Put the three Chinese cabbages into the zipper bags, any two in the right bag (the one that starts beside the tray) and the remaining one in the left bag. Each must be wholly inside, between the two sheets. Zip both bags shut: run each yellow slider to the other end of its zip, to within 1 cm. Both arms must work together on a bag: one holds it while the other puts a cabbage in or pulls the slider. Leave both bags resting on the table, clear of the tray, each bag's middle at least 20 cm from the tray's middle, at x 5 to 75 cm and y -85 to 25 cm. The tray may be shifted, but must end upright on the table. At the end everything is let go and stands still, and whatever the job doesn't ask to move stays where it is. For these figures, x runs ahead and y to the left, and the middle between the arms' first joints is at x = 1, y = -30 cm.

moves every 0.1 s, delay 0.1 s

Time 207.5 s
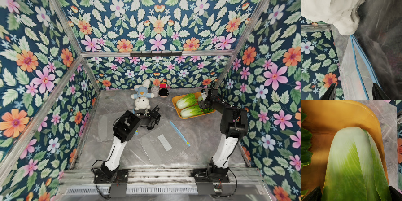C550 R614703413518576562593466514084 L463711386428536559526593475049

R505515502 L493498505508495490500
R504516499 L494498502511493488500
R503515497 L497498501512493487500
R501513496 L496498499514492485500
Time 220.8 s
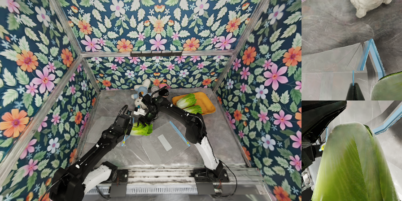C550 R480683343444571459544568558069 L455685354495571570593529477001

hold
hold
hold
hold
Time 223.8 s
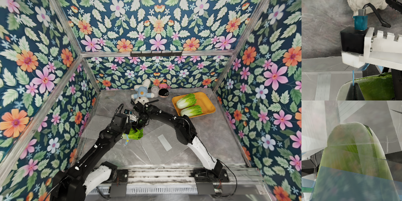C550 R463700344439568461537569562069 L455684354503572569596518477001

R498500504 L499502499
R499500503 L499502499
R500501502 L500502499
R501501502 L500502499
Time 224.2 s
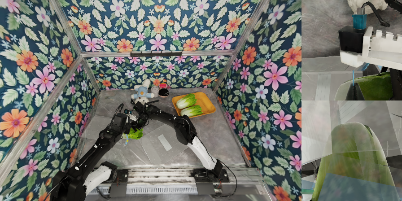C550 R463700345438568462536569563069 L455684354503572569596518478001

R501501502 L500502499
R501501501 L500502499
R501501501 L500502499
L500502499
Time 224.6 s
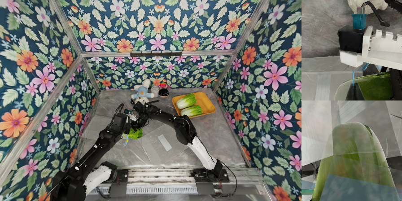C550 R463700345438568462536568563069 L455684354503572569596518478001

L500502499
L500502499
L500502499
L500502499
L500502499
L500502499
L500502499
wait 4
R500500500500500499518
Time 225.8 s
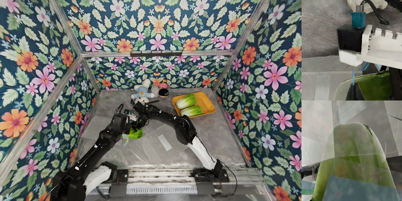C550 R463700345438569462536568564069 L455684354503572569596518477001

R500500500500500499518
R500500500500500500511
hold
hold
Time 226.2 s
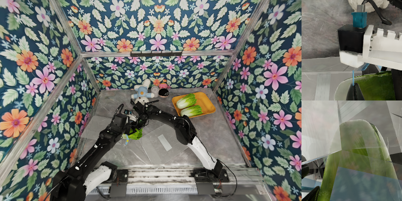C550 R463700344438568461536568563085 L455685354502572569596518478001

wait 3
R511494502
R521487504
R531480504
R537470508 L501498501
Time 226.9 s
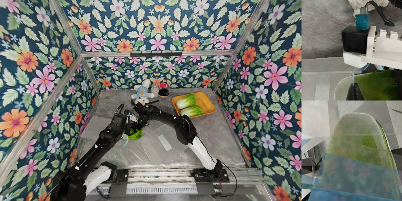C550 R466701344439569461536568564085 L455685354502573568595519477001

R541464507500503501500 L498487502
R540462504499503502500 L497476502
R539464500496509504500 L495466503
R538467498493514506500 L494461503
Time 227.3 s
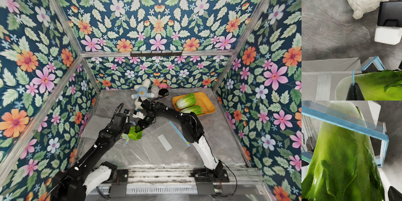C550 R481697347439570463543569559085 L455679355503573569596517477001

R538470499491520508500 L492463501
R534469504491523511500 L490466499
R531468507491524512500 L487470499
R529468508491524512500 L485473500
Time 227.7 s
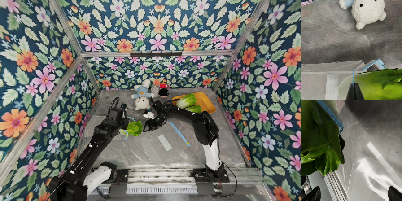C550 R496695347430565472554575539085 L452668355504572570597515479001

R529469508491524512500 L482476501498501502500
R530470507491524512500 L481479502498502503500
R531471507491524512500 L481481503498503503500
R531471507491524512500 L481482503499503503500
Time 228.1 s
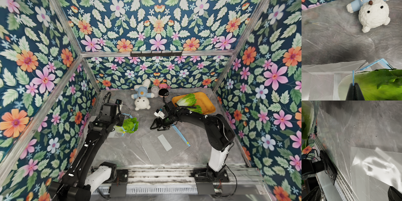C550 R507694348422560483557580519085 L447662356503572569597515481001

R519473505494516510500 L481481503499504503500
R506476503497509509500 L481480504500504503500
R497479502500503507500 L488485503500504502500
R497483498501501506500 L496491501500504502500
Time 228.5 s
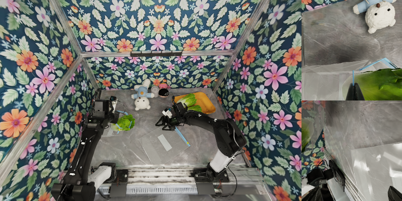C550 R512691351418556493556583506085 L440657358502573568597515481001

R498484497501500505500 L512504501500503505500
R498485496501499505500 L524514503501500508500
R499485497501499504500 L521514503501499508500
R499490497501499503500 L517520505502494509500
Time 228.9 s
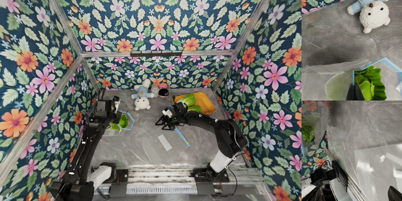C550 R511688350416553493553584507085 L450661357506574566594517472001

R500496498 L512519509504490510500
L510517508504491509500
L513520508504491509500
L510522509505489510500
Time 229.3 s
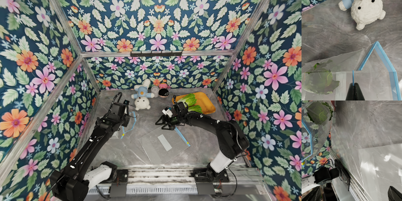C550 R511687350415552493552585507085 L456667357499574567594524475001

L506519508504490509500
L506522507504490511500
L503522508506488512500
L503530506506488515500
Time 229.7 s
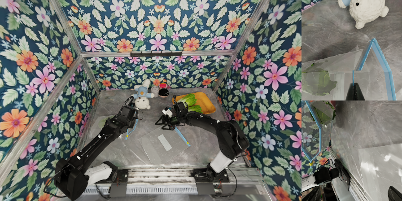C550 R511687350415552493552585507085 L462675359489572568592532480001

L503535505505489516500
L498532505506488515500
L495526505507489514500
L493520504507490512500
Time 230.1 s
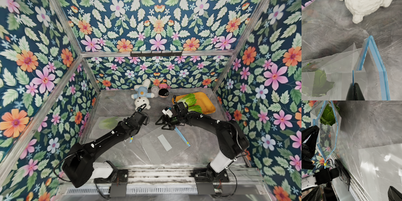C550 R511687350415552493552585507085 L467687359478570568588544484001

L491511503506491510500
L491508503506492509500
L491508502505493509500
L491510500504494509500
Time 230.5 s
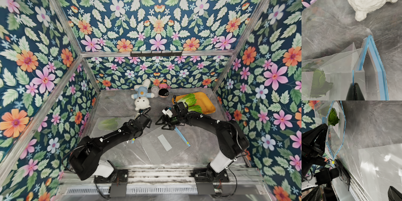C550 R511687350415552493552585507085 L467691360471566569587548490001

L491511499503495509500
L491510499502495509500
L491510499502495509500
L491510499502495510500
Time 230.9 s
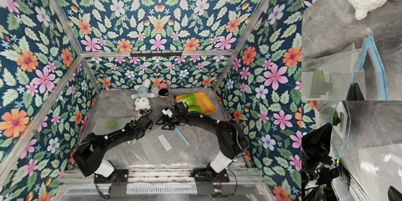C550 R511687350415552493552585507085 L468694361468565569586551492001

L491508499502496509500
L490504499502496508500
L490501498502497507500
L490500498502497507500
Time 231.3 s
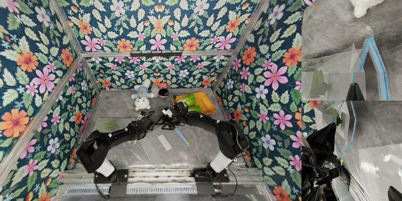C550 R511687350415552493552585507085 L468696361466564569585552493001

L490501498502497507500
L489501498501497507500
L490501498501498507500
L492501498500498505500
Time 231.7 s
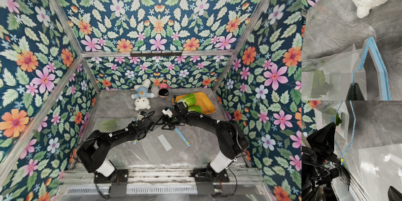C550 R511687350415552493552585507085 L467696361463562569583555496001

L495501498500499504500
L497501498
L499501498
hold
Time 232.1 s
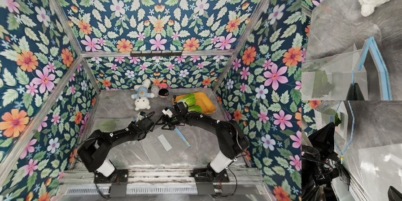C550 R511687350415552493552585507085 L466696360460560569581558497001

hold
hold
hold
hold
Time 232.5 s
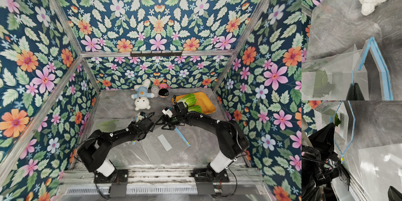C550 R511687350415552493552585507085 L465696360460560569581558497001

hold
R500500500500500500460 L500500500499500499535
R500500500500500500460 L500500500499500499535
R500500500500500500476 L501500500500500499522
L502500501
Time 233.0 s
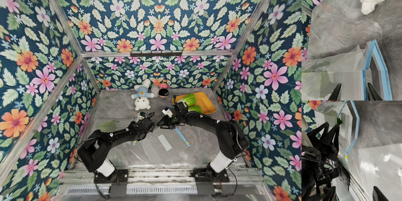C550 R511687350415552493552585507044 L465696360460560569581559496035

L502500501
hold
L502500501
L502500501
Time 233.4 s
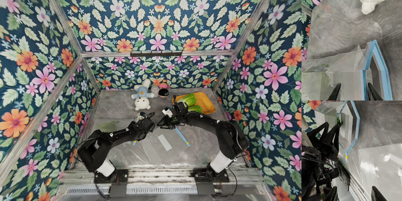C550 R511687350415552493552585507043 L465696360460560569581558496035

hold
hold
L507492498500503500500
L512484495501504502500
